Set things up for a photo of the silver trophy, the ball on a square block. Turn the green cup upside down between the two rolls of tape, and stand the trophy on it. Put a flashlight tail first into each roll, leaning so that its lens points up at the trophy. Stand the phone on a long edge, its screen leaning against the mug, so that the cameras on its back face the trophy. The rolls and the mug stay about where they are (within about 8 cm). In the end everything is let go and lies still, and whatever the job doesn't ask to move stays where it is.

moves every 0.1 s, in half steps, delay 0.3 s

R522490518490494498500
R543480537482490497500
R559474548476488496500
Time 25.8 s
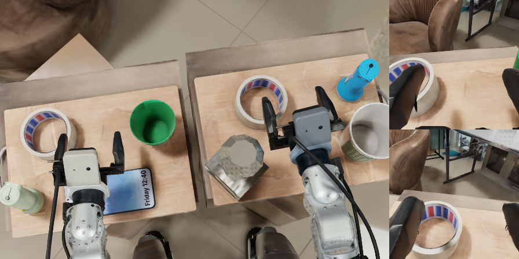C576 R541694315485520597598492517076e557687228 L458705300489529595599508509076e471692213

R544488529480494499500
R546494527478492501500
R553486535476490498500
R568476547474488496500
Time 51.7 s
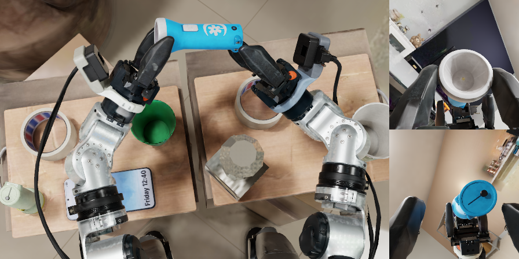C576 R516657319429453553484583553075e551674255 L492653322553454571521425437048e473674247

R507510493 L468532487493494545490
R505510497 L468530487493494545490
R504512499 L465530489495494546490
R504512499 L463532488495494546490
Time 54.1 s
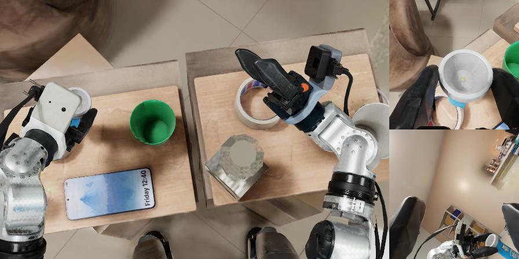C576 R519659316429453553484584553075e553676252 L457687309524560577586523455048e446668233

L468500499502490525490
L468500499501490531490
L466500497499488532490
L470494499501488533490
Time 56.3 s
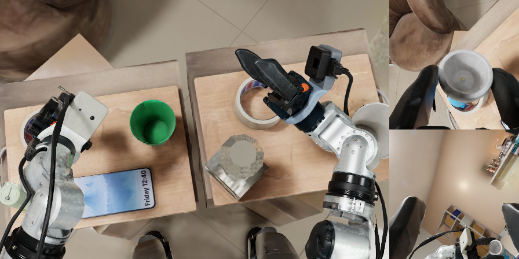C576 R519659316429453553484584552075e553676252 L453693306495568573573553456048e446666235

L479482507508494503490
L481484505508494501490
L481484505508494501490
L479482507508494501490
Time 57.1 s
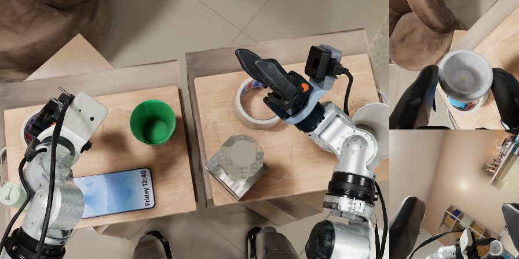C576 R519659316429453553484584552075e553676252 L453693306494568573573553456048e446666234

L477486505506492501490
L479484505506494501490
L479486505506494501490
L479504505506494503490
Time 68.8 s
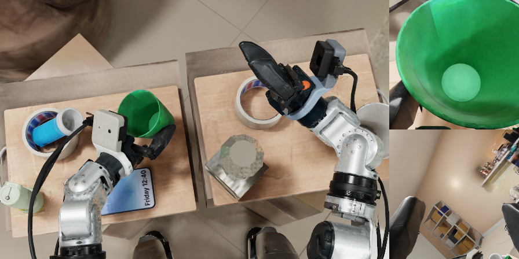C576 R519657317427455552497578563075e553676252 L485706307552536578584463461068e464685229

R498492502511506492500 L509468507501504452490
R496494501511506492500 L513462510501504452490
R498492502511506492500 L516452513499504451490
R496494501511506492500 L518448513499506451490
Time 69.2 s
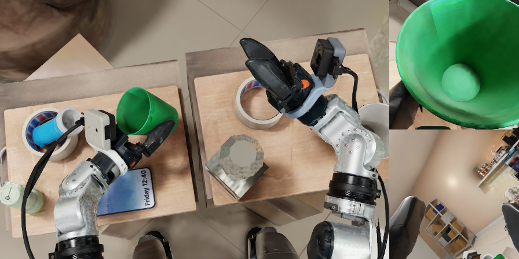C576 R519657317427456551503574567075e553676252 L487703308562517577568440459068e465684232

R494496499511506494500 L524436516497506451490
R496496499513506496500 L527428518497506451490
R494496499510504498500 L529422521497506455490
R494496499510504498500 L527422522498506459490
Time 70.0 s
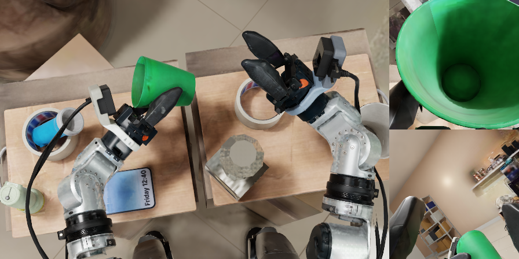C576 R518655318427454551512564576075e553677252 L494682315565483574528415456068e470680240

R494502499 L520446513499506478490
R494498497506502503500 L518446513499506478490
R492500497506502503500 L524444514498506475490
R492500497506502503500 L528434516498506471490
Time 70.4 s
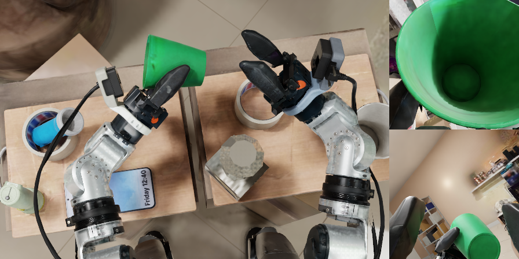C576 R518655318428452550513561578075e552677252 L498671318564474573514411456068e472678244

R494502499 L520446513499506478490
R494502499504502503500 L517456511499504482490
R492502499 L517462509499504484490
R492502499 L515466506500504486490
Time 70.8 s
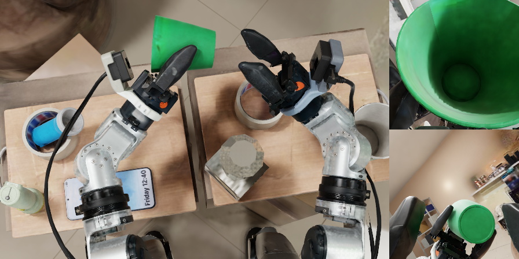C576 R518654317430449549513559580075e551677251 L502660322561465571500410456068e476674248

R494502499 L514470504502504488490
R494502497502500500500 L512476504502504490490
R494502497 L514476502499506492490
R494502499 L512476504499504492490
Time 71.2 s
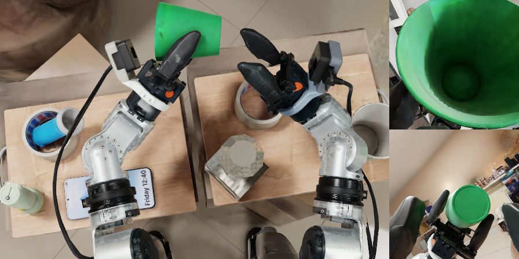C576 R517654318431447549514558581075e551677251 L503655323559461571493410457068e478672249

R492502499 L514478502501504492490
R492502499502500500500 L514478502501506492490
R492500499 L512482502501504494490
R494500499 L508488499501504494490
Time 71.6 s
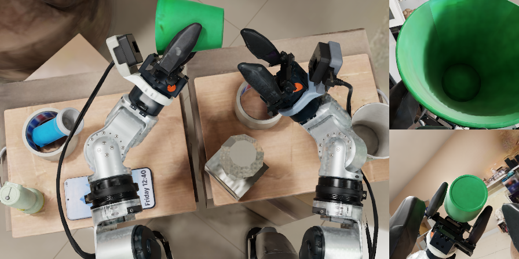C576 R518654317431447549514557581075e550677251 L504652325557459571489410457068e478671251

R494500497 L507492497
R492500497 L509492497
R492498499 L507492497
R494500499 L507492497
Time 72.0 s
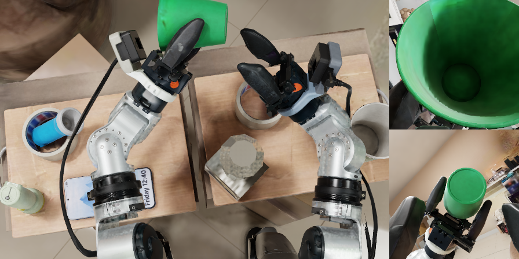C576 R518655318432446549514557581075e550677251 L505650325557458571486411457068e479670251

R494500499 L507492497
R494500499 L507492497
R494498499 L507492497
R494498499 L507492497
R494498497 L507492497
R494498497 L507494497
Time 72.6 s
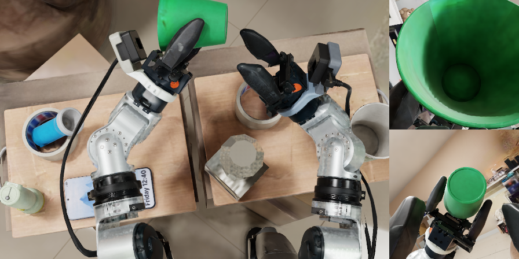C576 R517655317432446549514557581075e550677251 L505650325556457571486411457068e479670251

R494498499 L507496497
R494500499 L504498499
R494500499 L504498499
R494500499 L504498499
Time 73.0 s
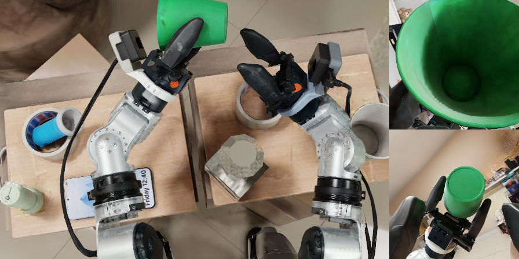C576 R517654317432446549514556581075e550677251 L505649325556456570485411457068e479670251

R494500499
R494500499 L504498499
R494500499
R494500499
R494500499
R496498499
R496498499
R496498499
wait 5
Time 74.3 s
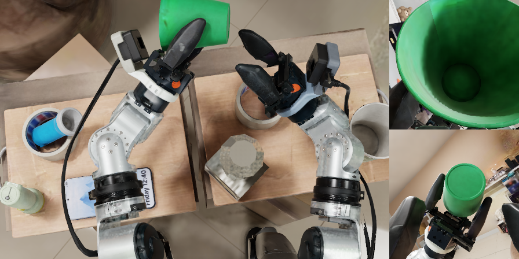C576 R517655317431446549514557581075e550677251 L506649325557456570485411457068e479670251

R490488513
R480478527500498498500
R470476534
R468482534
R476486527
R478488523
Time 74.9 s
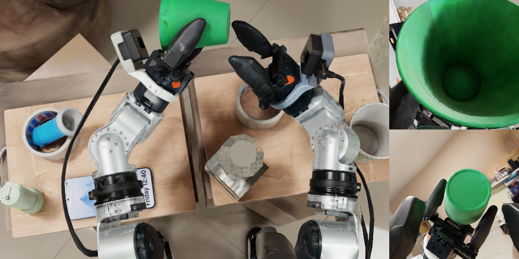C576 R514651320431445547512556582075e549675254 L506649325557456570484411457068e479670251

R484492514
R488496510
R495498505
R497500504
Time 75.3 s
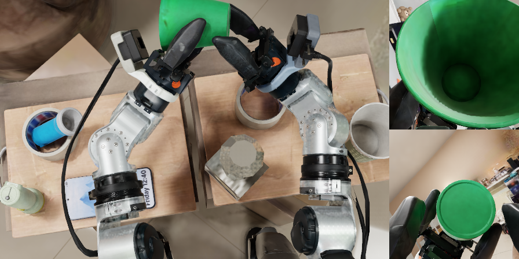C576 R509648324430446548513556582075e547671258 L506649325557456570484411457068e479670251

hold
hold
hold
hold
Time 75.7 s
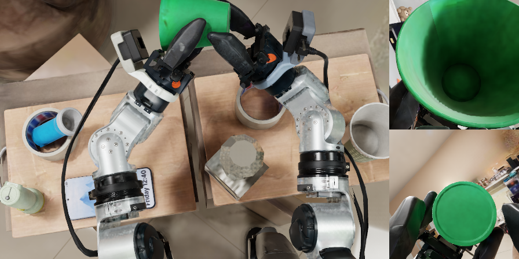C576 R508648325430447548513557581075e546669259 L506649325557456570484411457068e479670251

R500498500500500500460
R502498500500500500460
R502498500500500500460
R502500500500502500460
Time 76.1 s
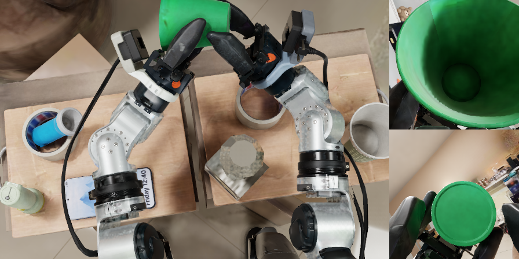C576 R508648325430447548513557581068e546669259 L506649325557456570484411457068e479670251

R502500502500502500460
R502500502500502500460
hold
hold
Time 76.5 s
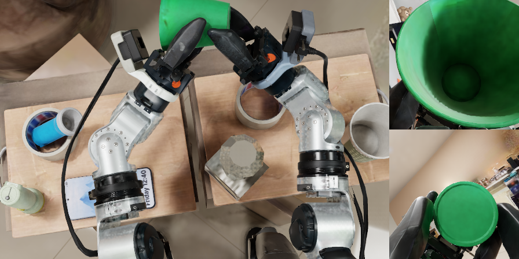C576 R508647325430447548513556582058e546669259 L506649325557456570485411457068e479670251

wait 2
L500502500500500500514
L500502500500500502509
L500502500500500502507
hold
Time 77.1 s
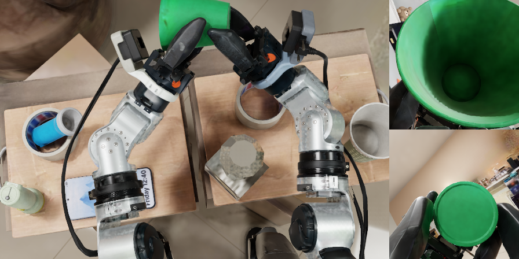C576 R508647325430447548513556582058e546669259 L506649325557456570485411457068e479670251

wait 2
L481516481
L466530460501500504500
L454530444
L470512459
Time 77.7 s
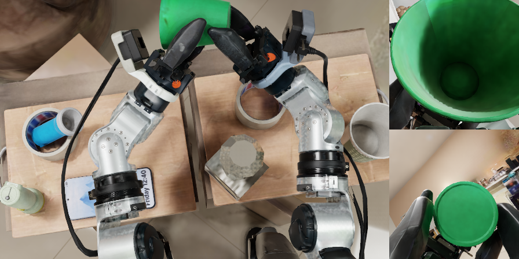C576 R508648325431447549514556581058e546669259 L505650324557457570485411457075e479670251

L478520460508498513500
L478538458512496526500
L485534465510498526500
R508504499499502494490 L495534469512500528500
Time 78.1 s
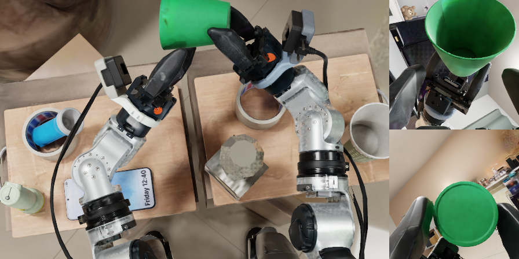C576 R508648325431447549514556581058e546669259 L499655317558458570488411456075e477678245

R518506501498504488490 L495540467513498532500
R524508504497506483490 L489554464516494541500
R528508504497508481490 L493548467518494541500
R526510504497508483490 L495548469518496541500
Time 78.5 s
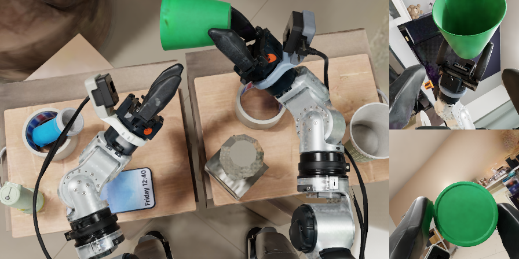C576 R508648325430448549515557581058e546670259 L496662311563463568503413451075e474682240

R526510504497508483490 L495548469516496541500
R528510504497508481490 L495548469516494543500
R528510504497508481490 L497546467518494543500
R528510504497508481490 L499544465518494543500
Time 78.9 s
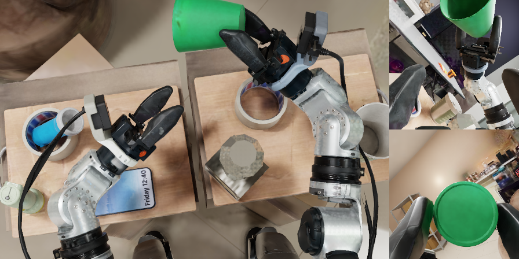C576 R512650325428455553523557579058e549671258 L495670305569472567522420444075e470685234

R526510504497508483490 L501542466518492543500
R526510504497508483490 L504540464518492543500
R526508504497508483490 L508538463518492543500
R525508506497508481490 L512536461518492543500
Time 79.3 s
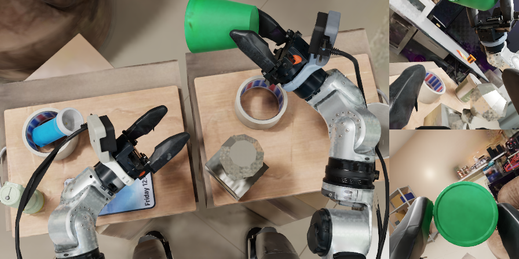C576 R517652326426465557533555577058e553672257 L495680298574487566545436437075e467688226

R523508506497510481490 L516534460518492543500
R519508505497510483490 L525530455517490545500
R518506503497510483490 L531528454515490545500
R514504502498508488490 L521514469512492530500
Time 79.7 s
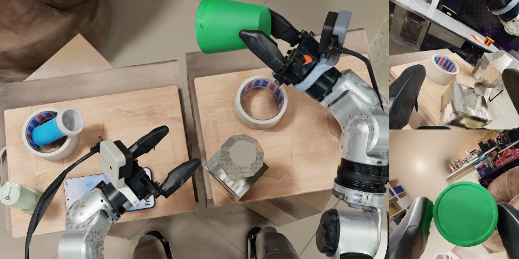C576 R520653326425472560540553575058e555672257 L497686292574498567559453434075e466690218

R512504502498508490490 L518510474510494524500
R512502504498508490490 L516514474508492524500
R510502504498506490490 L519518471508492526500
R510502504499506492490 L514512478507494521500
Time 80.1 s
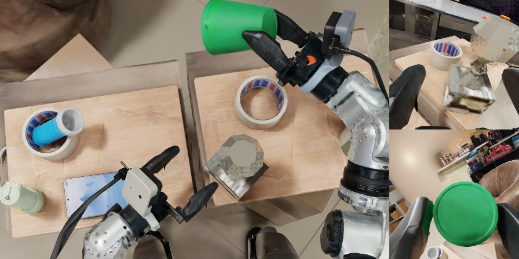C576 R522654326425481564548551571058e557672256 L503691284570510570570475433075e467691208

R510502504501506494490 L511510481505496517500
R510500504501506494490 L507510483504496513500
R508502503499504494490 L506512485502494512500
R508502501499504496490 L504512486502494510500
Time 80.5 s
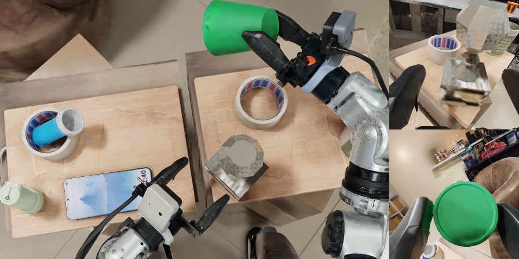C576 R522655327426485566552549570058e557672256 L507692279567515572574488434075e468691204

R510502502499504496490 L504510486502496510500
R510498504501504496490 L504512486502496510500
R510502504499504496490 L504510486502496510500
R510500504501504496490 L500508490501496506500
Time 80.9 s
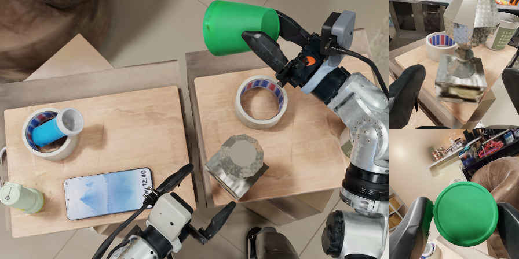C576 R522655327427487567554548569058e557672256 L510693277566518573575494434075e469690202

R508498503 L497506495
R510500504 L494506497
R510500504 L494506497
R510498504 L492506497
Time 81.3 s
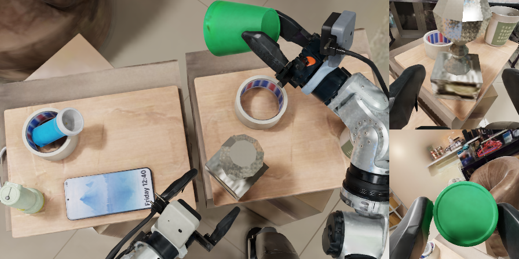C576 R522655326427489567555547568058e557672256 L511694275564519574576498435075e469690200

R510498504 L492506497
R510500504 L492506497
R510498504 L492508497
R510498504 L492508497
R510498504 L492508499
R510500504 L492508499
R510498504 L492508499
R506500503 L492508499
R506500503 L492508499
R506500503 L494506499
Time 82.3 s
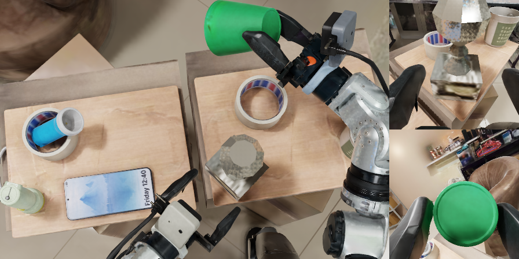C576 R523655327427489567556547568058e557672256 L511694275564519574576499435075e469690200

R506500503 L496504499
R506500503
R506500501
R504500501
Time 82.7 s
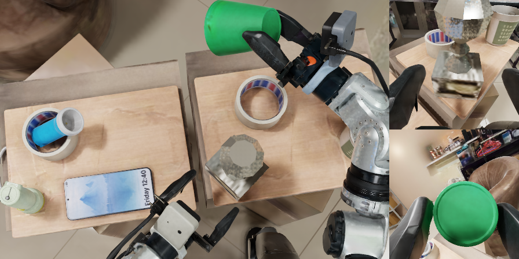C576 R523655327427489568556547568058e557672256 L511694275564520575576499435075e469690199

hold
hold
hold
hold
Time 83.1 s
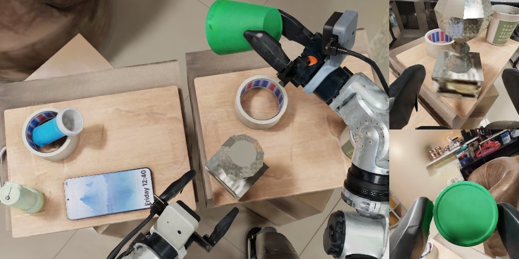C576 R523655327427489568557547568058e558672256 L510695275563520575576499435075e469690200

L515506519
L531512535500500502500
L528514529
L527520524
L527516524
L528512529
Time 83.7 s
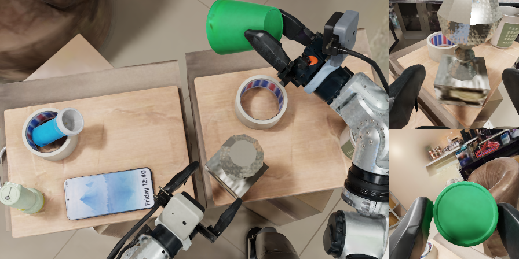C576 R523655327428489568557547568058e558672256 L513695279563520575577500436075e471691203

L523510520
L520508515
L518504515500500502500
L518502513
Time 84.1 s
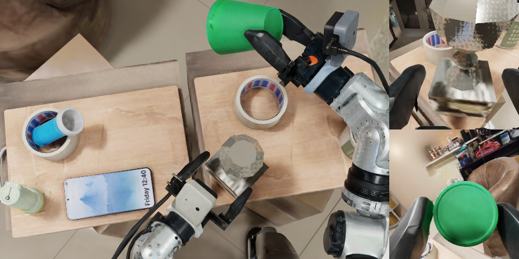C576 R523655327428489568557547568058e558672256 L516698284562521575577500436075e473692208

L516502513
L515506510
L515502510
L515502510
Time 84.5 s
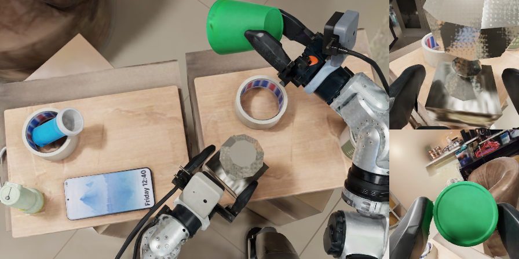C576 R523655327428489568557547568058e558672256 L518698286562522576577500437075e475692210

L511498508
L508498503
L508494501
L508494501
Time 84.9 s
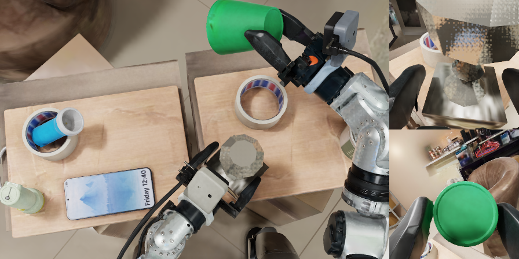C576 R523655327428489568557547568058e558672256 L520700288561523576578500437075e476692212

L506494501
L506494501
L506494501
L508494501
L508494501
L506494501
L506494501
L506494501
L506494501
L506494501
L506496501
L504498501
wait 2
